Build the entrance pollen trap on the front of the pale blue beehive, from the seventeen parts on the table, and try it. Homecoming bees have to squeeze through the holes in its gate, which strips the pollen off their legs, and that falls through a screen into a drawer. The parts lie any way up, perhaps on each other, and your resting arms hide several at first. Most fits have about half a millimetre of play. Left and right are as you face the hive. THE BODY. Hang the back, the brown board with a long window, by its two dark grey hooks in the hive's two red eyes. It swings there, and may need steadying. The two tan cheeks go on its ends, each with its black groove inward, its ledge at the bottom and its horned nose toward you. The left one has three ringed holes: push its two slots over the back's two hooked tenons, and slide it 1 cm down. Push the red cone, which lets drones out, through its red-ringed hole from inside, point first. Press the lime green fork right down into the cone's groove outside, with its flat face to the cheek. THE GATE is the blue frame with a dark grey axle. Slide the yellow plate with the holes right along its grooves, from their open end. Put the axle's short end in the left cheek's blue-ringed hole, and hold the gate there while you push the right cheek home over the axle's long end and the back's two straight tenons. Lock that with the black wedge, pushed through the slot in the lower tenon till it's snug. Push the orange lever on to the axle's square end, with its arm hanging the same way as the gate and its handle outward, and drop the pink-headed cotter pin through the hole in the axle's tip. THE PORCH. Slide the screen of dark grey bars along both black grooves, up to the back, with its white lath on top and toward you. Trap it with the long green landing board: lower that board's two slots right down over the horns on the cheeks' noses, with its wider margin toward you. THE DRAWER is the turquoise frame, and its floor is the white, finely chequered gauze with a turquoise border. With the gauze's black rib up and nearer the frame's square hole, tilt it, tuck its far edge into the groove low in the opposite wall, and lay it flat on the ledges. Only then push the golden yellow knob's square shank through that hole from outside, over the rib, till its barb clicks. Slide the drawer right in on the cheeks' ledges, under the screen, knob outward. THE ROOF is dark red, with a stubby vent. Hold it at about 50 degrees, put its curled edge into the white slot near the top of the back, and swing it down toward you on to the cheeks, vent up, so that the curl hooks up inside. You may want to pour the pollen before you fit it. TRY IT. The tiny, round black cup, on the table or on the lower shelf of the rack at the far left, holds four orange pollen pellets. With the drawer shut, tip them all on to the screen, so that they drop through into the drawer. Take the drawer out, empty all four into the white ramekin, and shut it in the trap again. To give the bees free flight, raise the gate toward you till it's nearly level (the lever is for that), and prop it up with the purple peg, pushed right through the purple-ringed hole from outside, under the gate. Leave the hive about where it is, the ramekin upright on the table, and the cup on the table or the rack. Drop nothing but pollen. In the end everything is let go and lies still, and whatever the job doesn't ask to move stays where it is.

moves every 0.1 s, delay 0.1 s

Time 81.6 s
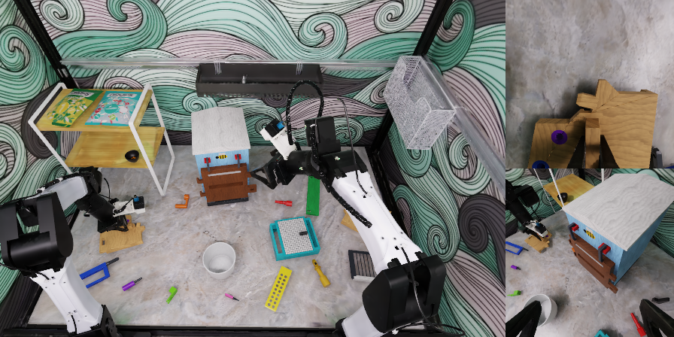C550 R507649376426552542556513582093 L397719365527596504532495405012

L505510497498501498490
L505509497498501498490
L505507496497501497490
L505506497497501497490
L506506496497501497490
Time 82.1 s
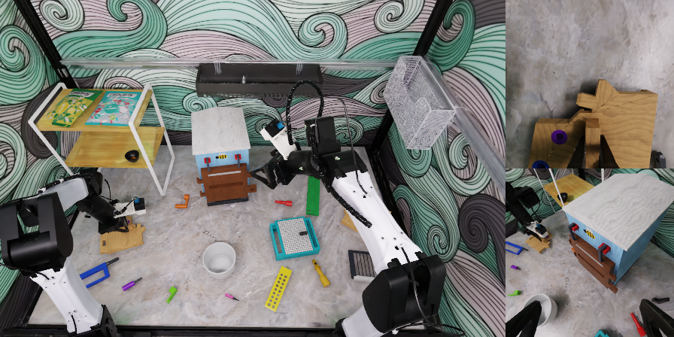C550 R507649376426552542556513582093 L397720365527596504532495405012

L505506496497501497490
L505504497498501498490
L504502498
L503501498
L502501498
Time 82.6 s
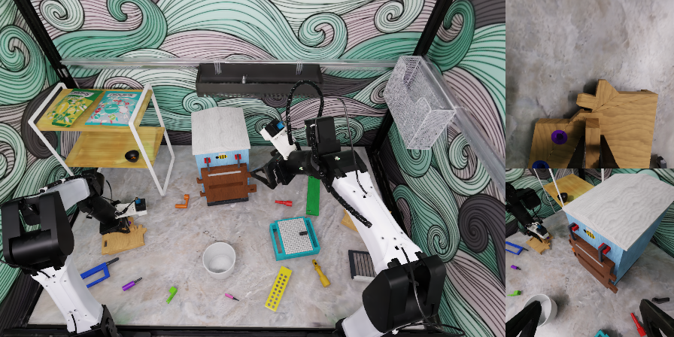C550 R507649376426552542556513582093 L398721365528596503531494405012

L501501498
L501501498
L501501498
L501501498
L501501498
L501501498
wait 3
L501501498499500499514
L501501498499500499513
L501500499499500500511
L498499501
L498499501
